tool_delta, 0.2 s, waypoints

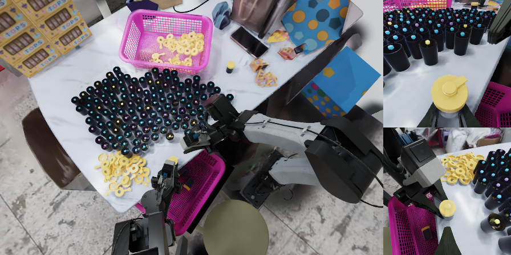R -11 679 140, -77 50 -39, -45 1 90, 0. L -62 749 106, 21 36 91, 97 0 -23, 26. Camera 762, 1 95 31, 100 -1 0

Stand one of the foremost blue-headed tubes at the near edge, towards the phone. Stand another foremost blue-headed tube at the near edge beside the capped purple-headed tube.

R498501501500500501500 L500500500500500500490
